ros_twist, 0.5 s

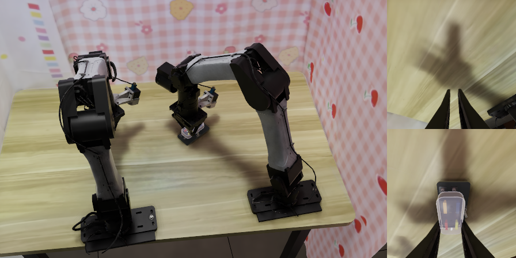R 270 -6 30, -1 0 -100, -84 -54 1, 36. L 281 228 79, -1 0 -100, -85 -53 1, 16. Camera -480 116 980, 61 -11 -78, -18 -98 0

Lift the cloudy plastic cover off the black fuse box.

right_twist: {linear: {x: 0.003, y: -0.039, z: 0.099}, angular: {x: 0.15, y: -0.19, z: 0.01}}
right_gripper: {position: 0.031}
left_twist: {linear: {x: 0.000, y: -0.076, z: -0.001}, angular: {x: 0.00, y: -0.01, z: 0.00}}
left_gripper: {position: 0.015}
